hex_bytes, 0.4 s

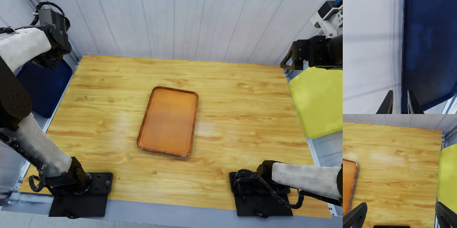R 355 316 314, -2 89 45, 100 1 2, 94. L -521 427 446, -90 41 11, 41 91 -3, 20. Camera 615, 0 89 45, 100 0 0

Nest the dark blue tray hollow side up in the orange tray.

8008008008008008000008037F27F680B80C7F7C70
